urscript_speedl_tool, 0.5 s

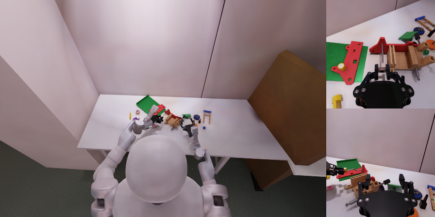R 162 979 674, -25 -13 96, 97 -6 24, 69. L -32 1022 743, 57 47 68, 77 0 -64, 17. Camera 1109, -1 78 63, 100 1 0

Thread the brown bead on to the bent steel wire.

speedl(in_tool([0.000, 0.000, 0.000, 0.00, 0.00, 0.00]), a=5) # right
rq_move(0) # right
speedl(in_tool([0.000, 0.000, 0.003, 0.00, 0.00, 0.00]), a=5) # left
rq_move(241) # left
